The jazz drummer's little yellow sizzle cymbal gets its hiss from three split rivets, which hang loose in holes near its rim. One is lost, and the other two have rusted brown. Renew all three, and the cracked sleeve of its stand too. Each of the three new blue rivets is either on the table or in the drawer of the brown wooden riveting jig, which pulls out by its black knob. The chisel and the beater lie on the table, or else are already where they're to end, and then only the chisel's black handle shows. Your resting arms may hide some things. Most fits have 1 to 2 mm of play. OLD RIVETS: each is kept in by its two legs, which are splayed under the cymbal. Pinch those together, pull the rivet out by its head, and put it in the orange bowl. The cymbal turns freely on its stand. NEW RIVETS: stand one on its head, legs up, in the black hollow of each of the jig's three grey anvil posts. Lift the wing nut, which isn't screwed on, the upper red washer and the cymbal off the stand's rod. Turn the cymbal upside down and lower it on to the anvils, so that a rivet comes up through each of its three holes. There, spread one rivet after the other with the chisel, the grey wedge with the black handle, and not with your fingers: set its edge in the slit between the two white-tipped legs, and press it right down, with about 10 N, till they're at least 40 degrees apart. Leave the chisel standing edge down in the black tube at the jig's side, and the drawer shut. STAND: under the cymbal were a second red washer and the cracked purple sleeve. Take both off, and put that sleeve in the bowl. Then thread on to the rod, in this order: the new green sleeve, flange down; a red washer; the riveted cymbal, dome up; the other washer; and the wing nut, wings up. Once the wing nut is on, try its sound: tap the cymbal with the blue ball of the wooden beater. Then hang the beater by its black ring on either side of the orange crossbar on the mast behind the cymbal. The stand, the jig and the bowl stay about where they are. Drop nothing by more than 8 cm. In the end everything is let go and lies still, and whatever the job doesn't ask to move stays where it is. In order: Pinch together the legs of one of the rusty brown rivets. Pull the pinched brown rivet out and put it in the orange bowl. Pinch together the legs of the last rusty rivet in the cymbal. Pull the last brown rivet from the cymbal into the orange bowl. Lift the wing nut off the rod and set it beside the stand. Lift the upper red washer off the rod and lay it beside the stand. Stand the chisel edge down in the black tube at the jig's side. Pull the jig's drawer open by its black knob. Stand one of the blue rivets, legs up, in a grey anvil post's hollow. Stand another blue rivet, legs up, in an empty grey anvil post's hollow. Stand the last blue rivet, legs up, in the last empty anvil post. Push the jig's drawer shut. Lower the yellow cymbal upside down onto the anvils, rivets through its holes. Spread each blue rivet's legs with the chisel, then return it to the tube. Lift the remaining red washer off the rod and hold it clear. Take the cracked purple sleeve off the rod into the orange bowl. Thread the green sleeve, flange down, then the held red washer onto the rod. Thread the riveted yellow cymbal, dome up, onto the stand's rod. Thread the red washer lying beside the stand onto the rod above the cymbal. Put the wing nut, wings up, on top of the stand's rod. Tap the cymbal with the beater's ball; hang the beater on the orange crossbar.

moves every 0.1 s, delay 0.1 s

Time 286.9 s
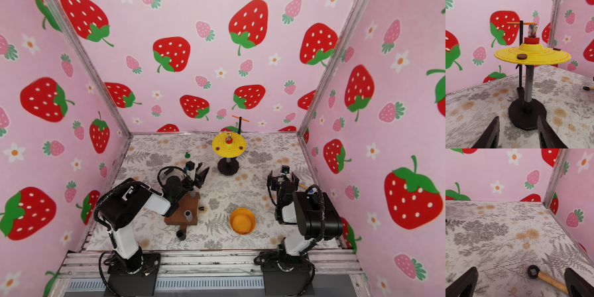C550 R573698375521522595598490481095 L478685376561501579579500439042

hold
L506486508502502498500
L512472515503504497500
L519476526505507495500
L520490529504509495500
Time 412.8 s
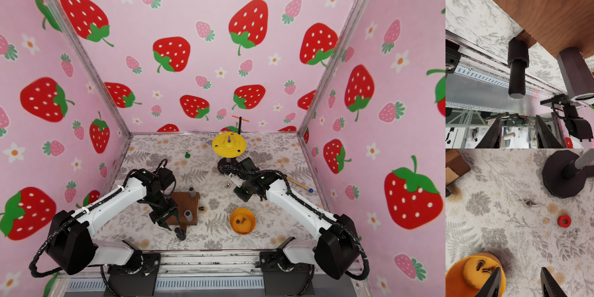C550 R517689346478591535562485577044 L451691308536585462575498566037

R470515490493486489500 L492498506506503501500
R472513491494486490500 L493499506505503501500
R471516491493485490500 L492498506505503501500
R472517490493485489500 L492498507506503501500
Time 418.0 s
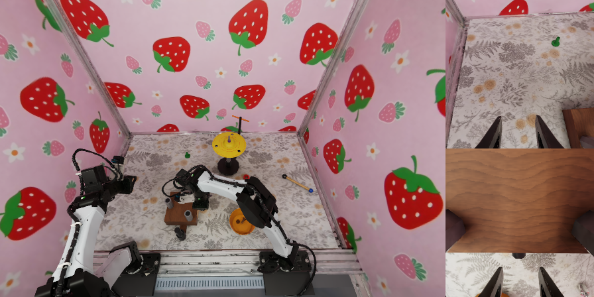C550 R475711337500600501503500600040 L399676355506566575600500492037

hold
R499507501
R498512502501500501500
R497516502
R496516503
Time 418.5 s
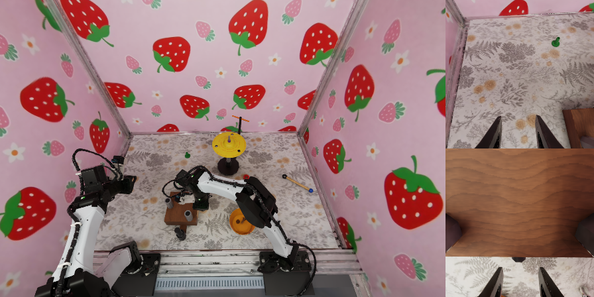C550 R475714337500600500503500600040 L399675355506566575600500492037

R495510504
R497507503
R499506501
R501508500
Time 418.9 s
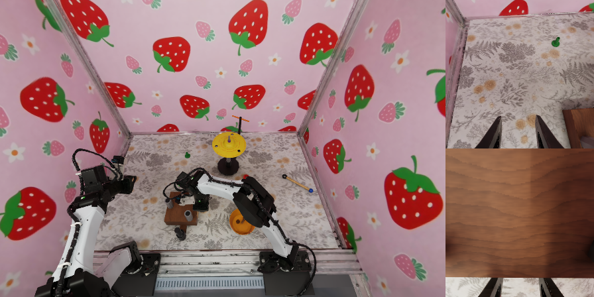C550 R474717337499600501503499600040 L399675355506566575600500492037

R501507500500500500500
R500506500
R499504501
R499503500
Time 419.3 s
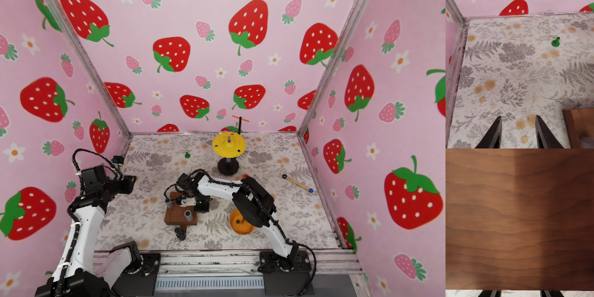C550 R475719337500600501503499600040 L399676355506566575600500492037

hold
hold
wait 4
R500500500500500499495
R500500500500500499495
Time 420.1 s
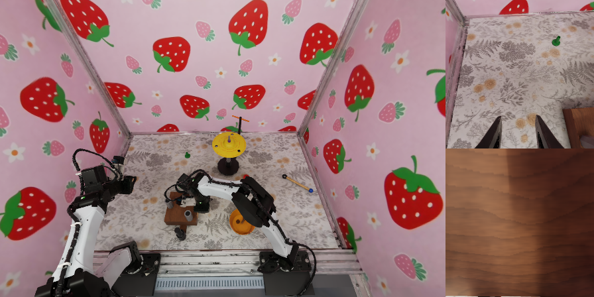C550 R475720337500600501503499600038 L398676354506566574600500492037

R500499501500500500492
R500498501500500500492
R500497501501500500492
R499497501501500500492
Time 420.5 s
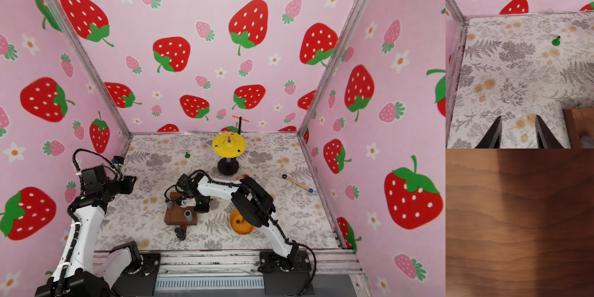C550 R475721337500600500503500600028 L398676354506567574600500492037

R499497501501500500492
R500497501501500500492
R500497501501500500492
R499497502501500500492
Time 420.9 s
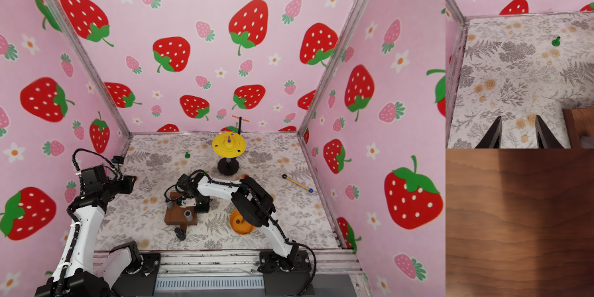C550 R475721336500600499503501600018 L398676355506566575600500492037

R499497502501500500495
R499497502501500500495
R499497502501500500506
R499497502
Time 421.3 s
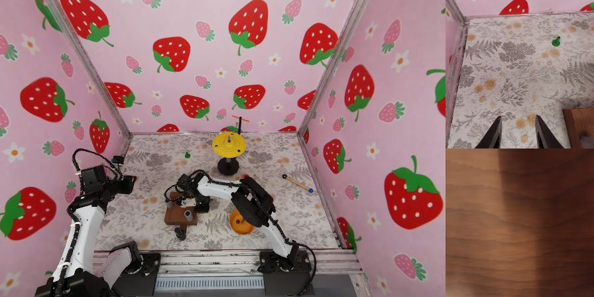C550 R475721336500600499503501600018 L398676355506566575600500492037

R499497502
R499498502
R499498502
R499497502
